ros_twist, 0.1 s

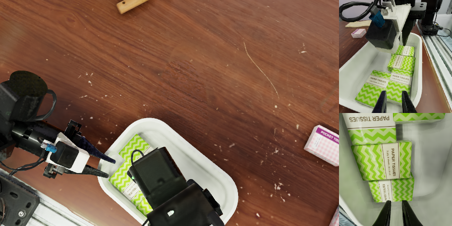R 144 -47 66, 0 -7 -100, 97 -25 2, 15. L 147 118 78, 8 -95 -31, -100 -7 -6, 20. Camera 161 -7 774, 18 10 -98, 49 -87 0

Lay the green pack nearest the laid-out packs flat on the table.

right_twist: {linear: {x: -0.002, y: -0.008, z: -0.033}, angular: {x: -0.04, y: 0.01, z: -0.07}}
right_gripper: {position: 0.014}
left_twist: {linear: {x: 0.003, y: 0.006, z: 0.000}, angular: {x: 0.00, y: 0.00, z: 0.05}}
left_gripper: {position: 0.020}
